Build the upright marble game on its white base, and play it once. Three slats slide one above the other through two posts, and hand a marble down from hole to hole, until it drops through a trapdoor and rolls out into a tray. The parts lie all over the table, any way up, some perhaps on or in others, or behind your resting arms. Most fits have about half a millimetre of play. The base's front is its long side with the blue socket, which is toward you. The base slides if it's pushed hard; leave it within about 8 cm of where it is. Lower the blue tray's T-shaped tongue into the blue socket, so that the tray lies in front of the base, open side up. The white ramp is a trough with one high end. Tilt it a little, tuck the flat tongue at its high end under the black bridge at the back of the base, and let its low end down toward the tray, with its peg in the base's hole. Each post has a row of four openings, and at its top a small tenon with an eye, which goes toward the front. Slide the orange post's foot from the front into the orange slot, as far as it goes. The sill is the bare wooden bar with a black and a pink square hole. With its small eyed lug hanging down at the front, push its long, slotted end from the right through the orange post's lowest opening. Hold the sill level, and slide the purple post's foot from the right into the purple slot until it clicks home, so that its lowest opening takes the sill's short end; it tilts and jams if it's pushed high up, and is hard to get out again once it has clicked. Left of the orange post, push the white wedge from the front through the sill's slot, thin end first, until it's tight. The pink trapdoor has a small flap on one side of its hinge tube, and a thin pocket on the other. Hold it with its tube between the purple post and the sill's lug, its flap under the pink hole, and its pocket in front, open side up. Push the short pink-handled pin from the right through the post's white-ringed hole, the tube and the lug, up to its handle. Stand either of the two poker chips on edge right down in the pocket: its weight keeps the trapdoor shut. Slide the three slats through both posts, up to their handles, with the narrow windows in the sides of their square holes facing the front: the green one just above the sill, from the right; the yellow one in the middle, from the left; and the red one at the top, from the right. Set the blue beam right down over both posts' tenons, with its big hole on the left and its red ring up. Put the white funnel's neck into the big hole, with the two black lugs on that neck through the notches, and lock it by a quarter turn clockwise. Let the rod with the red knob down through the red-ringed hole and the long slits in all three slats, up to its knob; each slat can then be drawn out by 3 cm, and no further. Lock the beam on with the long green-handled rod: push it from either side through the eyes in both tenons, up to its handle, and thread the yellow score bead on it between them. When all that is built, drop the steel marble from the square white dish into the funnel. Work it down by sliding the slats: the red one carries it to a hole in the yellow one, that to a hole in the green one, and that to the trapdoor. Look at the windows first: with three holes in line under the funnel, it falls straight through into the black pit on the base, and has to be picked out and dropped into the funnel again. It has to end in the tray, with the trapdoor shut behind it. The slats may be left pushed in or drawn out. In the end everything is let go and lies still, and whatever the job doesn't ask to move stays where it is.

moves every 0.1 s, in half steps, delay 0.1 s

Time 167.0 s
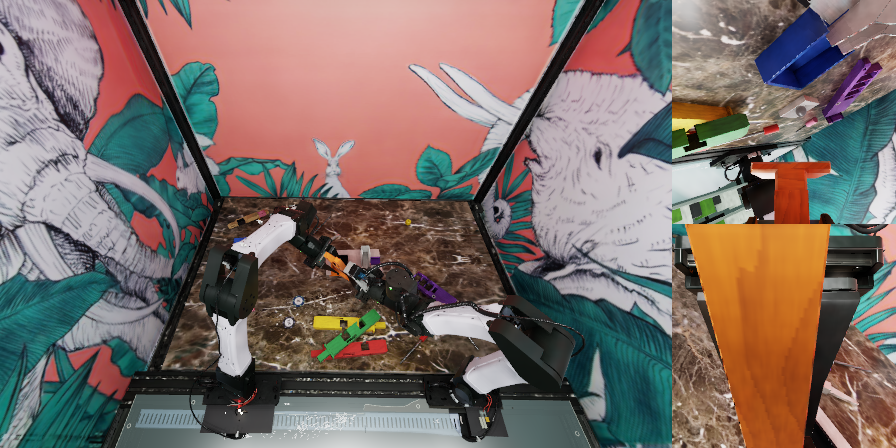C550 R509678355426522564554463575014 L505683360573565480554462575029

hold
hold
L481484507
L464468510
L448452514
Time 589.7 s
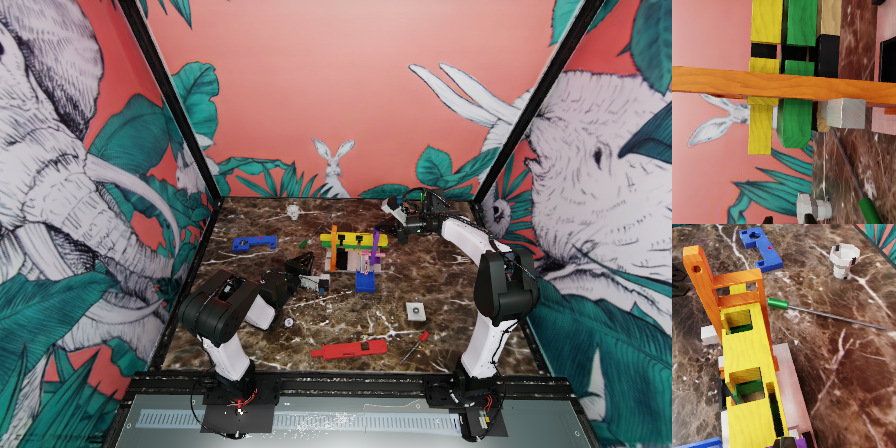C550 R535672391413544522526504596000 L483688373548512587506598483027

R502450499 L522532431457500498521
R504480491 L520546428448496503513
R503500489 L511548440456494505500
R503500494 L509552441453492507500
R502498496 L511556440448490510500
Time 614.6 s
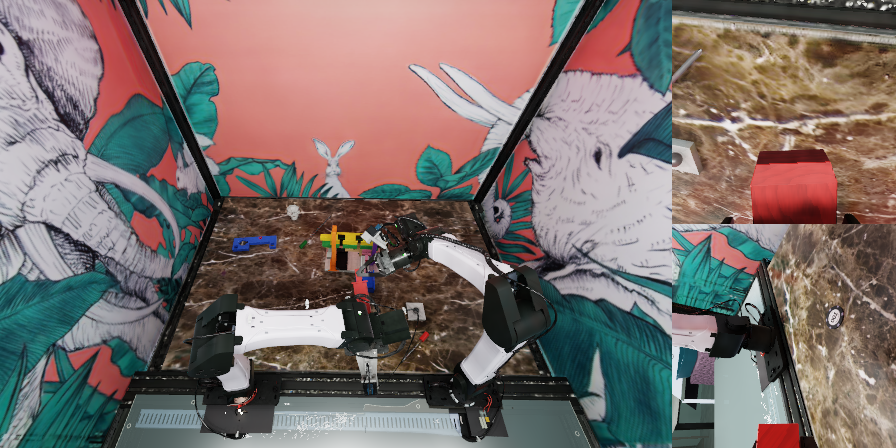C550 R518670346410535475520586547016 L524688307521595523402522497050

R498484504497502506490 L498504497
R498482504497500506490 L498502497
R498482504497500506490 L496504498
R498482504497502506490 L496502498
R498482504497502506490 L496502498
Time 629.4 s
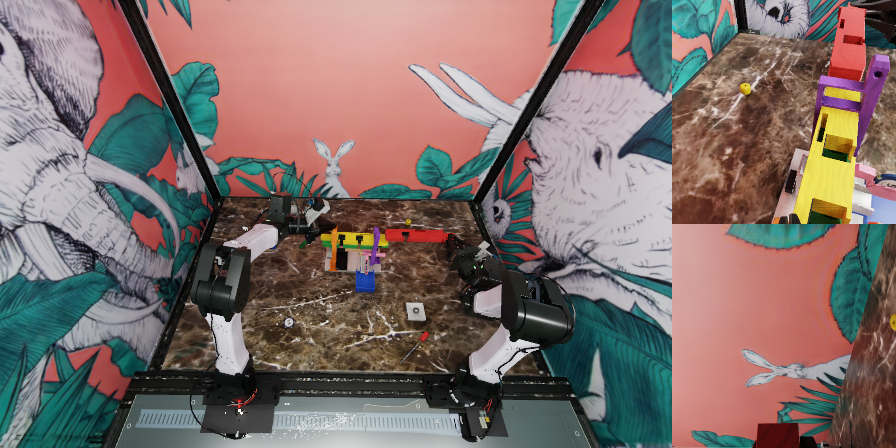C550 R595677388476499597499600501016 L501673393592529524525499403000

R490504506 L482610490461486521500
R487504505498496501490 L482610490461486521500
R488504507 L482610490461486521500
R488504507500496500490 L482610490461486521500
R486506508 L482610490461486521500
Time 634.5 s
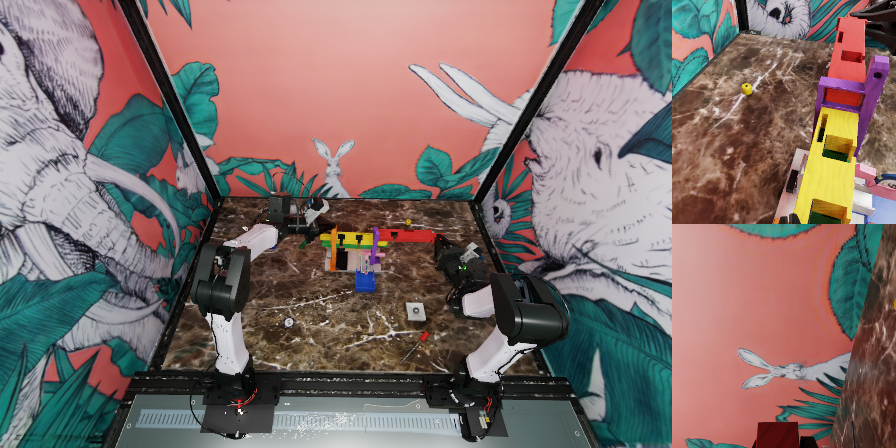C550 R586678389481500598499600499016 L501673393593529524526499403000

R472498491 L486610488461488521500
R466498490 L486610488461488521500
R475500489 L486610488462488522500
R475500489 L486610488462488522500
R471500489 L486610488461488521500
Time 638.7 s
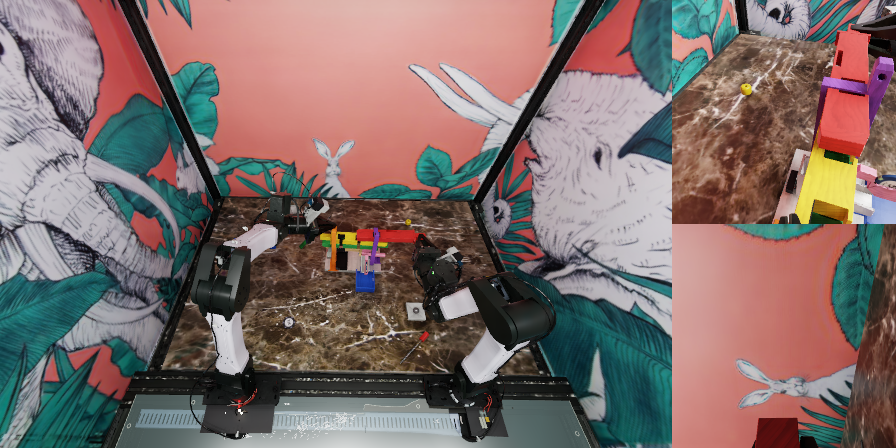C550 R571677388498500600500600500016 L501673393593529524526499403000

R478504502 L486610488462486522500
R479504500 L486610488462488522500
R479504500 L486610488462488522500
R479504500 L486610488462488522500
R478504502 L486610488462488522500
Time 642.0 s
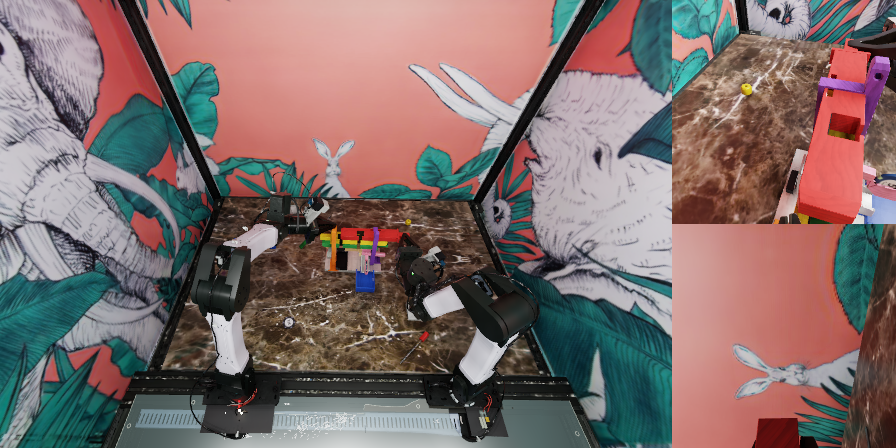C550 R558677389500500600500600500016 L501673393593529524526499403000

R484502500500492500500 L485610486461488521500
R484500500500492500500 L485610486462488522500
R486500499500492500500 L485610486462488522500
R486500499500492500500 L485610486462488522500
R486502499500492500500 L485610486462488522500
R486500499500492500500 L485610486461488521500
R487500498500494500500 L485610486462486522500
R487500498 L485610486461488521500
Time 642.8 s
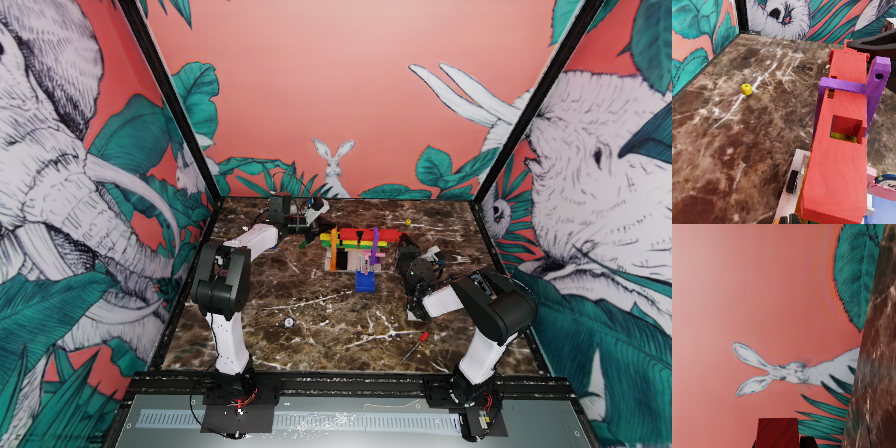C550 R557677389499500600500600500016 L501673393593529524526499403000

R487500498 L485610486462488522500
R490500499 L485610486462488522500
R490502499 L485610486462488522500
R490502499 L485610486461488521500
R487500498 L485610486461488521500
R484500496499496498500 L485610486462488522500
R479498496500498496500 L485610486462488522500
R479498496 L485610486462488522500
R489500497 L485610486462488522500
R496500498 L485610486461488521500
L485610486461488521500
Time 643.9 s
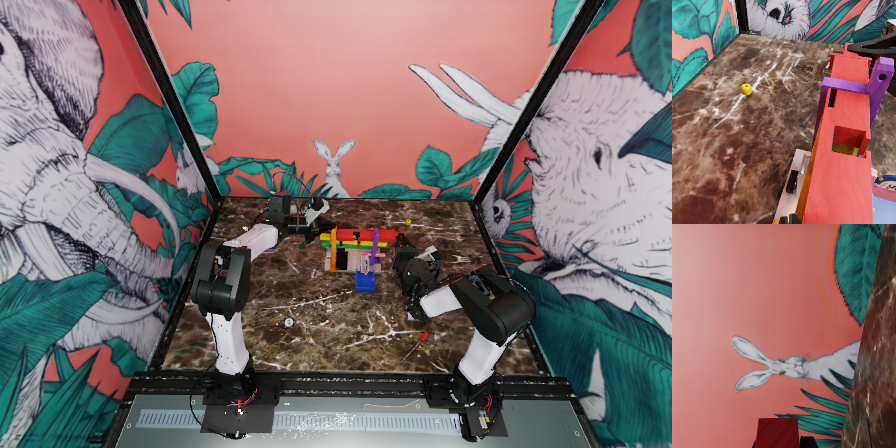C550 R555677389498500600500600500016 L501673393593529524526499403000

L485610486462488522500
L485610486462488522500
L485610486461488521500
L485610486461488521500
L485610486462488522500
R501502497499502498500 L485610486462488522500
R501502495500506500500 L485610486461488521500
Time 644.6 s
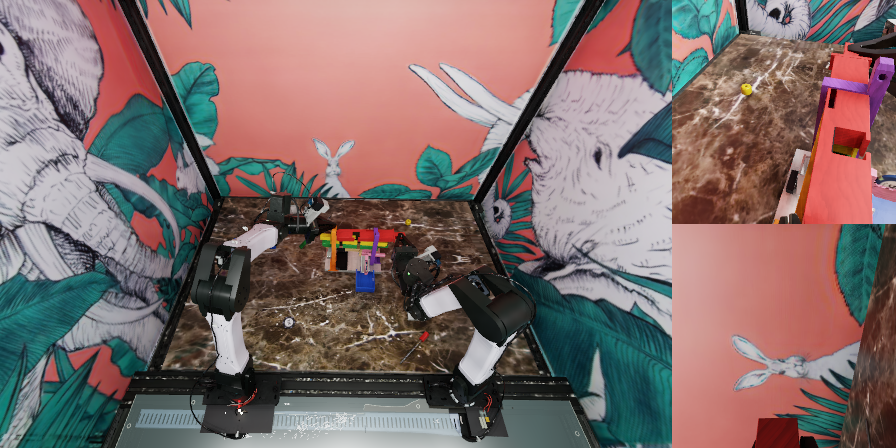C550 R555677389498500600501600500016 L501673393593529524526499403000

R503502494500508500500 L485610486461488521500
R506502494500508500500 L485610486461488521500
R504502495 L485610486462488522500
R505502497 L485610486462488522500
R503502498 L485610486462488522500
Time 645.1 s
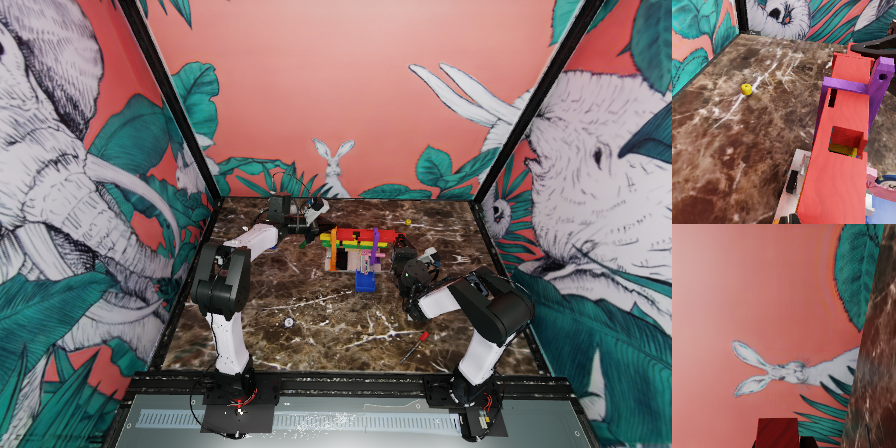C550 R555677388502500600501600500016 L501673393593529524526499403000

R503502498 L485610486462486522500
R503502498 L485610486462486522500
R503502498 L485610486462488522500
R503502498 L485610486462488522500
R503502498 L485610486462488522500
R503502498 L485610486462488522500
R503502498 L485610486461488521500
R503502498 L485610486462486522500
R503502498 L485610486462488522500
L485610486462488522500
L485610486462488522500
L485610486462486522500
L485610486462486522500
L485610486462486522500
L485610486462488522500
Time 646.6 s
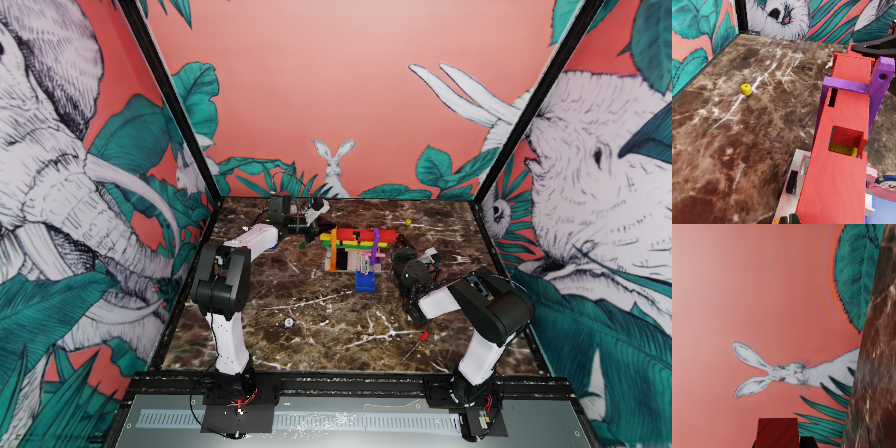C550 R555677388502500600501600500016 L501673393593529524526499403000

R497502499499502503500 L485610486462488522500
R495504499 L485610486462486522500
R488504500 L485610486462486522500
R482502501 L485610486462486522500
R483502503 L485610486462488522500
R477502504 L485610486462488522500
R471502506 L483610487462486522500
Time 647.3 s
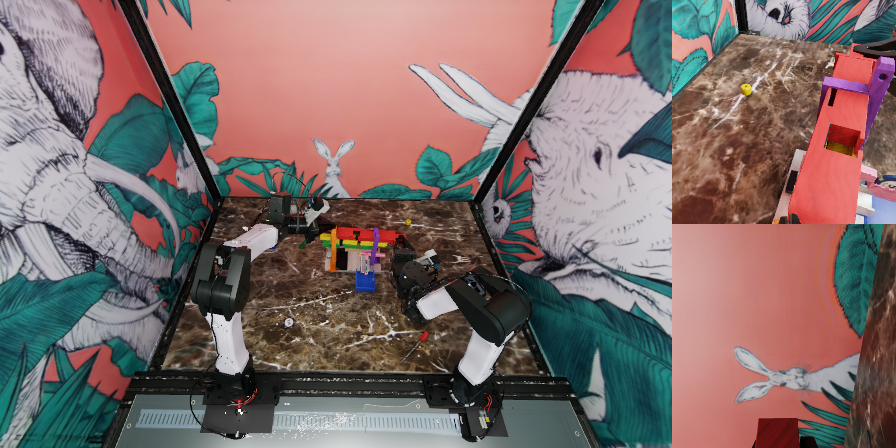C550 R555677387505499600501600501016 L501673393593529524526499403000

R471502506 L485610486462486522500
R466502506498494501500 L485610486462486522500
R460502507498492501500 L485610486462486522500
R460502507498492501500 L483610487462488522500
R462502506497490502500 L485610486462488522500
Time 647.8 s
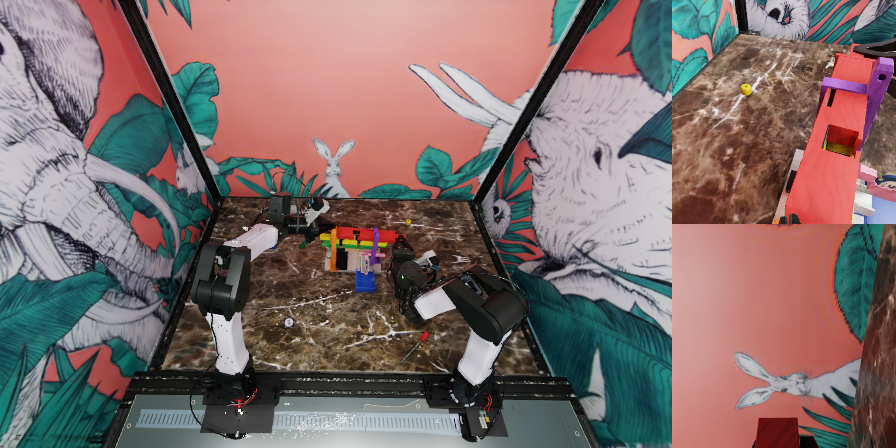C550 R555677387509499600501600501016 L501673393593529524526499403000

R462502506497488502500 L485610486462488522500
R462502506496486500500 L485610486462488522500
R462502506497486499500 L485610486462488522500
R462502506497486499500 L485610486461488521500
R462502506497486499500 L485610486461488521500
R462502506497486499500 L485610486462488522500
R462502506497486499500 L485610486462488522500
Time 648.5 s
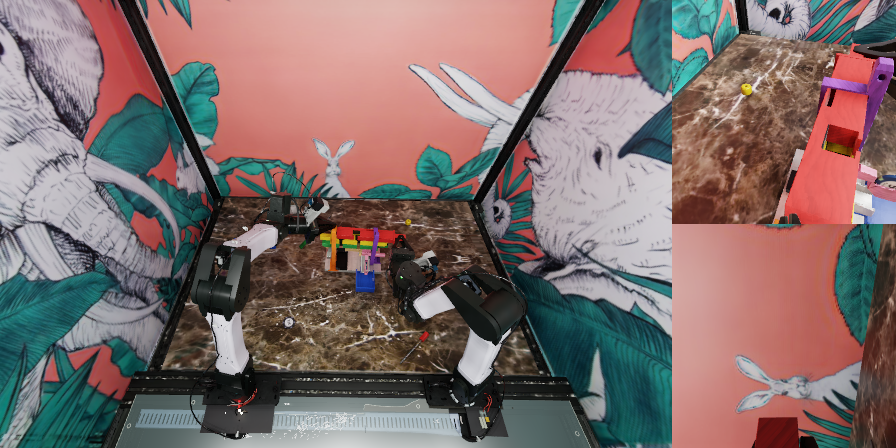C550 R555677387510499599500600501016 L501673393593529524526499403000

R464502505497486499500 L485610486461488521500
R464502505497484499500 L485610486461488521500
R464502505497484499500 L485610486462488522500
R465502507496482500500 L485610486462488522500
R465502507497480502500 L485610486461488521500
R466502509497478502500 L485610486462488522500
R467502510497476502500 L485610486462488522500
R467502510497476502500 L485610486462488522500
R468502509498474501500 L485610486461488521500
R482502508498484501500 L486610488462486522500
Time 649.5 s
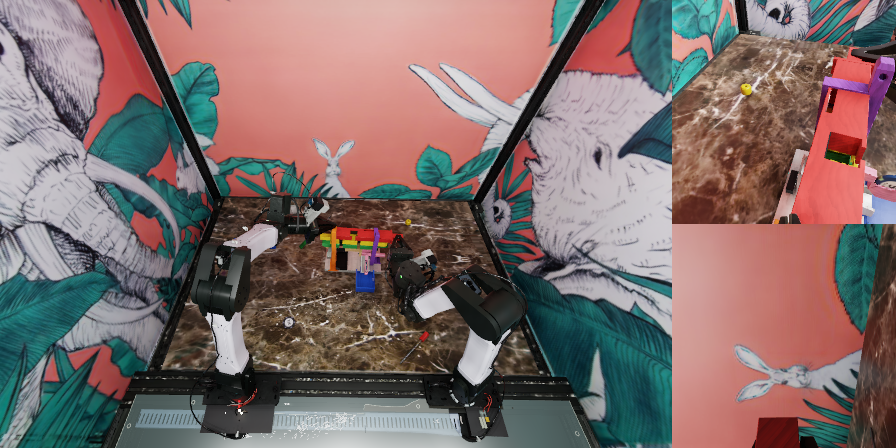C550 R552677388505499600499600501016 L501673393593529524526499403000

R485500506498486501500 L486610488462486522500
R484500505498488501500 L486610488462488522500
R484500505498488501500 L486610488462488522500
R486500504498488501500 L485610486462488522500
R484500505498488501500 L486610488462486522500
R484500505498488501500 L486610488462486522500
R486500504498488501500 L486610488462486522500
R486500504498488501500 L485610486462488522500
R486500504498488501500 L485610486462488522500
R486500504498490501500 L486610488462486522500
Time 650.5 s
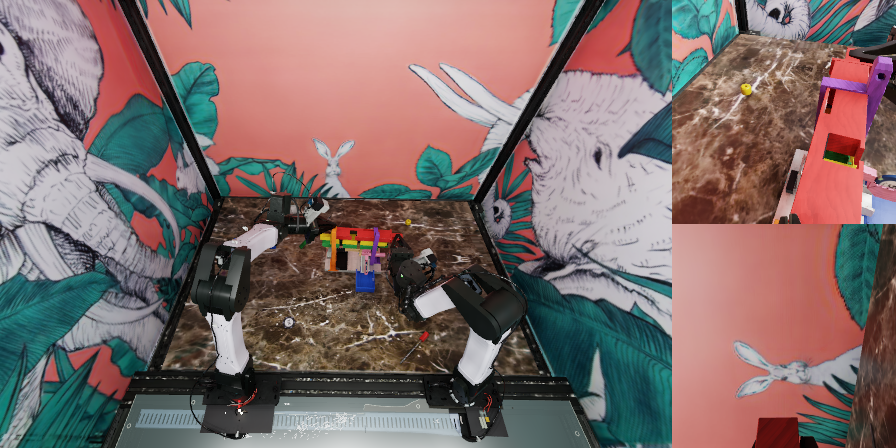C550 R552678388503499600499600501016 L501673393593529524526499403000

R486500504498490501500 L486610488462486522500
R485500502498490501500 L485610486462486522500
R485500502498490501500 L486610488462488522500
R486500504498490501500 L486610488462488522500
R486500504498490501500 L486610488462488522500
R485500502498490501500 L486610488462486522500
R485500502498490501500 L486610488462486522500
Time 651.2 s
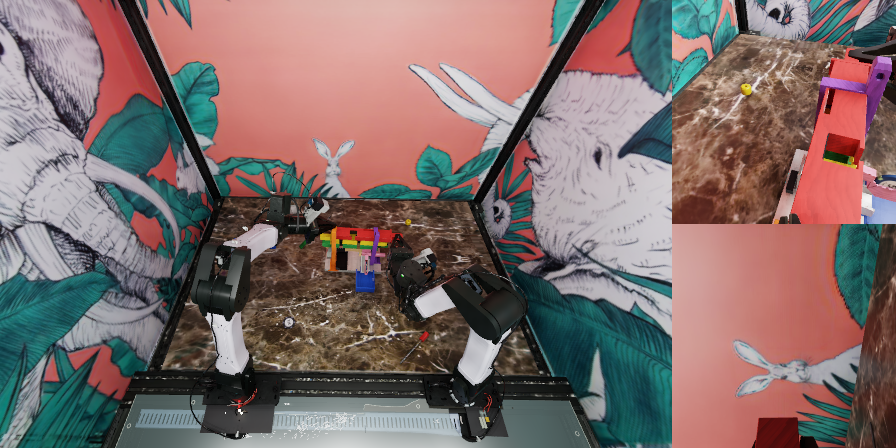C550 R552678388503499600499600501016 L501673393593529524526499403000

R485500502498490501500 L485610486462488522500
R485500502498490501500 L485610486462488522500
R485500502498490501500 L486610488462488522500
R485500502497490499500 L486610488462486522500
R485500502497492499500 L486610488462486522500
R487500501499492498500 L486610488462486522500
R487500501499492498500 L485610486462488522500
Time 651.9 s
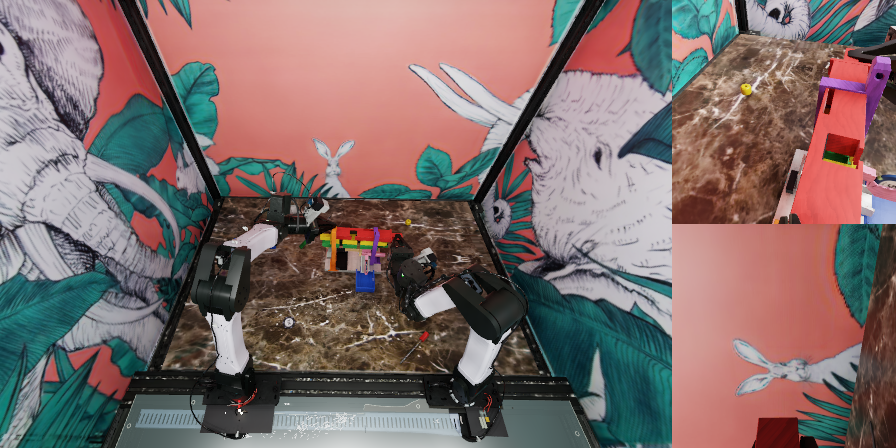C550 R552678388502499600499600501016 L501673393593529524526499403000

R480500502497492499500 L485610486462488522500
R475500501498492501500 L486610488462488522500
R470500501498494501500 L486610488462486522500
R464500502499494498500 L486610488462486522500
R463500501499494498500 L486610488462488522500
R466500501500492500500 L486610488462488522500
R479500500 L486610488462486522500
L484610489462486522500
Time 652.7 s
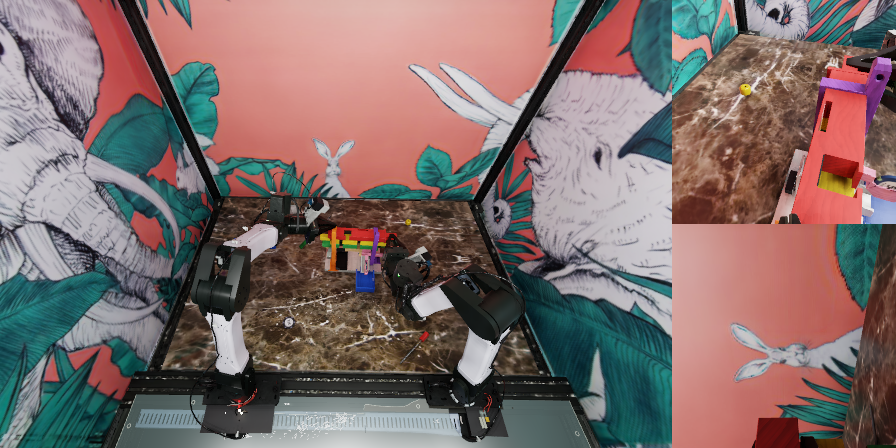C550 R547678388497500600499600500016 L501673393593529524525498403000

L484610489462486522500
R504500502 L484610489462486522500
R504500502 L484610489462486522500
R504500502 L484610489462486522500
R504500502 L484610489462486522500
R504500502 L484610489462486522500
R504500502 L484610489462486522500
R504500502 L484610489462486522500
R504500502 L484610489462486522500
L486610488462486522500
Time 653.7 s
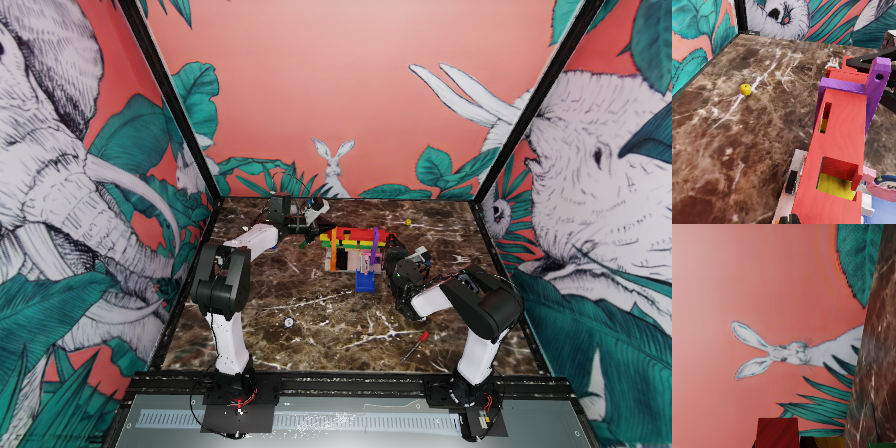C550 R547678388497500600499600500016 L501673393593529524525499403000

L484610489462486522500
L485610486462486522500
L485610486462488522500
L485610486462486522500
L485610486462486522500
R503500501499502498517 L485610486462486522500
R503500501499502498517 L485610486462488522500
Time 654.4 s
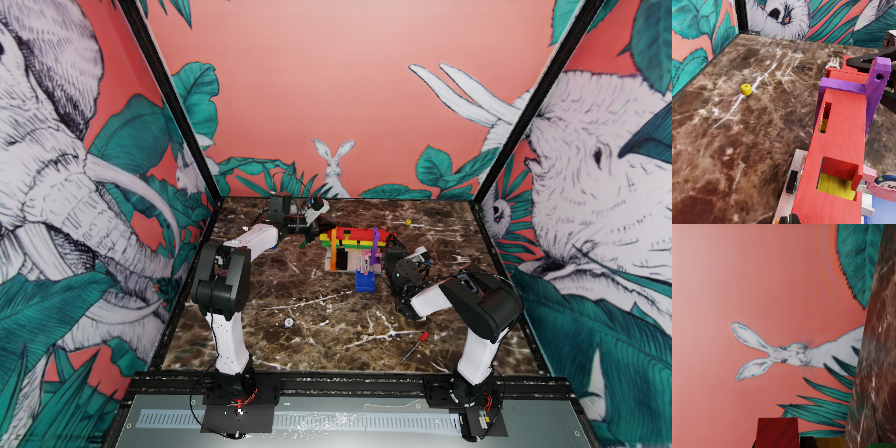C550 R547677389498499600498600501019 L501673393593529524526499403000

R502506499496502498510 L485610486462488522500
R501516497492500495500 L485610486461488521500
R502516499492500495500 L485610486461488521500
R502516499494500494500 L485610486461488521500
R501516497493500492500 L485610486461488521500
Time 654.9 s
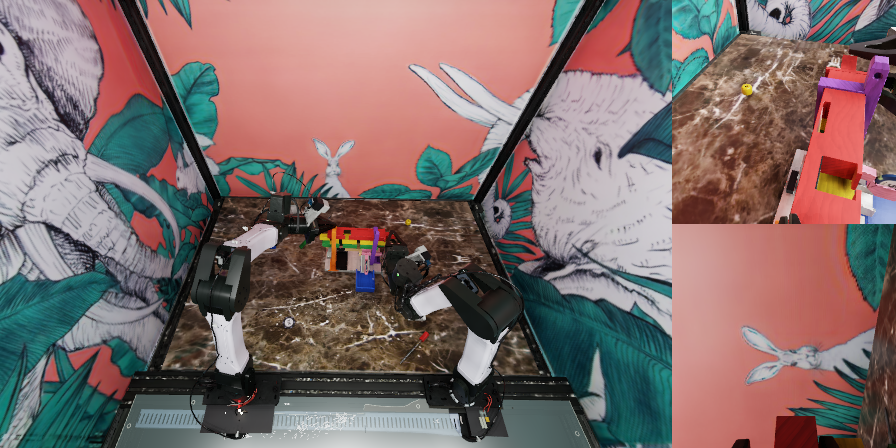C550 R547675389499497600496600503032 L501673393593529524526499403000

R501516497493500492500 L485610486461488521500
R501516497493500492500 L485610486461488521500
R502516499493498492500 L485610486461488521500
R502516499493498492500 L485610486461488521500
R501516497493498492500 L485610486461488521500
R501516497493498492500 L485610486461488521500
R502516499493498492500 L485610486461488521500
R502516499493498492500 L485610486461488521500
R501516497493498492500 L485610486461488521500
R501516497493498492500 L485610486461488521500
R502516499493498492500 L485610486461488521500
R501516497493498492500 L485610486461488521500
R502516499493498492500 L485610486461488521500
R502516499493498492500 L485610486461488521500
R501516497493498492500 L485610486461488521500
R501516497493498492500 L485610486461488521500
R502516499493498492500 L485610486461488521500
R502516499493498492500 L485610486461488521500
R501516497493498492500 L485610486461488521500
R501516497493498492500 L485610486461488521500
R502516499493498492500 L485610486461488521500
R502516499493498492500 L485610486461488521500
R502516499493498492500 L485610486461488521500
R502516499493498492500 L485610486461488521500
R515516498493498492500 L485610486461488521500
R528516497493498492500 L485610486461488521500
R535516496493498492500 L485610486461488521500
R531516493494498494500 L485610486461488521500
R535514496495502496500 L485610486461488521500
R532504495499502498500 L485610486461488521500
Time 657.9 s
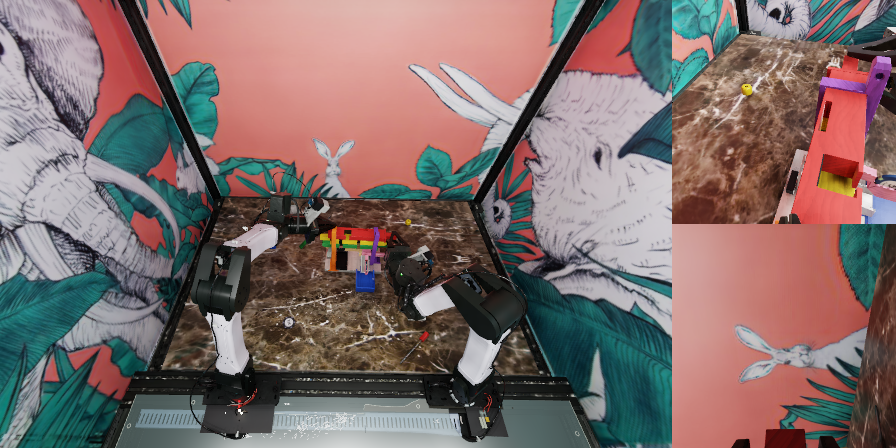C550 R549677389496500600497600500032 L501673393593529524526499403000

R533496497504504502500 L485610486461488521500
R536494498506504503500 L485610486461488521500
R536490498508504505500 L485610486461488521500
R536488498508504505500 L485610486461488521500
R527490495508504505468 L485610486461488521500
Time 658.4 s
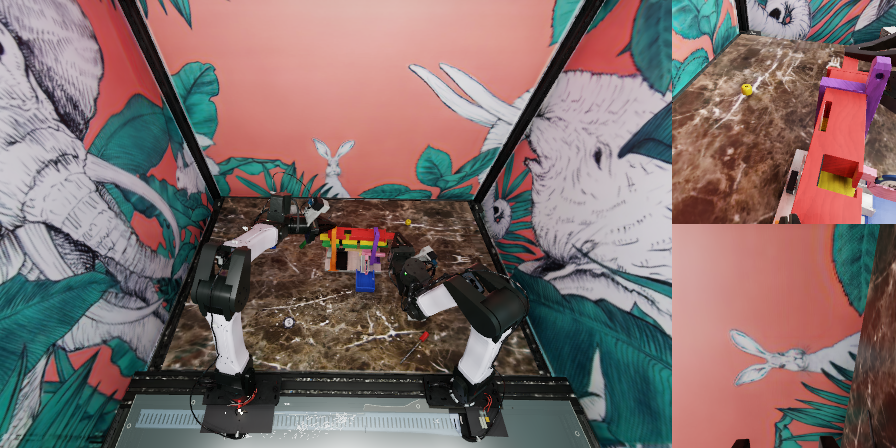C550 R552679390496500600498600500032 L501673393593529524526499403000

R522490494508502505468 L485610486461488521500
R519498493504504502486 L485610486461488521500
R518498494504504502486 L485610486462488522500
R518498494504504502486 L485610486462486522500
R518498494504504502490 L483610487462486522500
R518496494504504502490 L483610487461486521500
R518498494504504502490 L483610487462486522500
R518498494504504502490 L485610486462486522500
R518498494504504502490 L485610486462488522500
R518498494 L483610487462486522500
R518498494504504502490 L483610487462486522500
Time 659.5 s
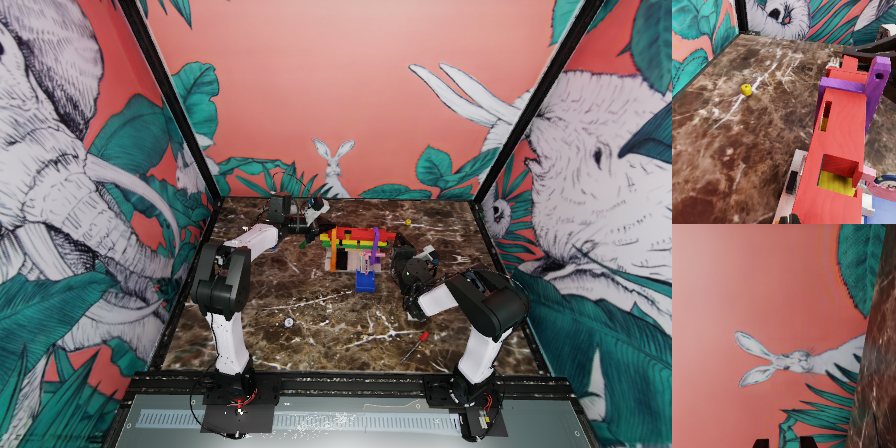C550 R553678390496499600497600501015 L501673393593529524525499403000

R518498494 L483610487461486521500
R514498496 L481610488462486522500
R514498496 L480610489462486522500
R512498497 L480610489462486522500
R512498497 L480610489462486522500
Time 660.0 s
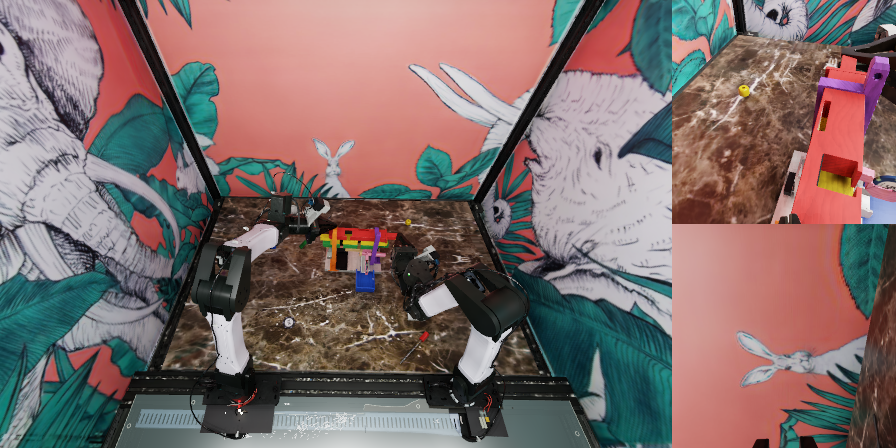C550 R554677389496498600497600502015 L501673393593529523525499403000

R512498497502504503515 L480610489462486522500
R512498497502504503515 L480610489462486522500
R512498497502504503513 L480610489462486522500
R506498499 L481610488462486522500
R504500500 L481610488462486522500
R504502500 L480610489462486522500
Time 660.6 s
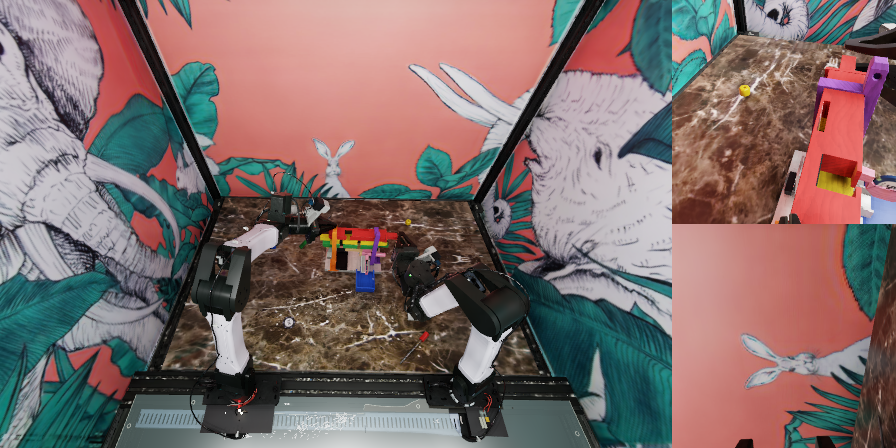C550 R555677389496496600496600503029 L501673393593529524525499403000

R504502500 L480610489462486522500
R504502500 L481610488462486522500
R504502500 L481610488462486522500
R504502500 L481610488462486522500
R504502500 L481610488461486521500
R504502500 L481610488461486521500
L481610488462486522500
L481610488462486522500
R509502499 L481610488462486522500
R513502499 L481610488462486522500
R518500499 L481610488462486522500
R518496499 L481610488462486522500
R513492499 L481610488462486522500
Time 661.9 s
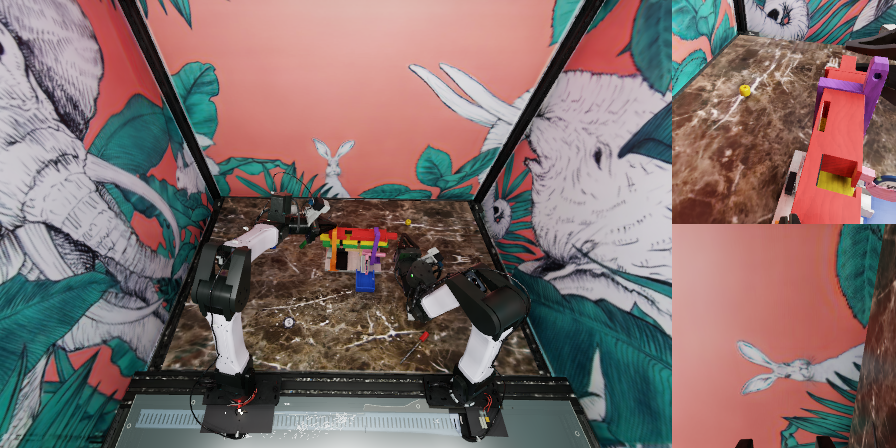C550 R558679389498498600497600502029 L501673393593529524525499403000

R506488499 L481610488462486522500
R499484498 L481610488462486522500
R496482500504496502500 L481610488462486522500
R496482500 L481610488462486522500
R497482499 L481610488462486522500
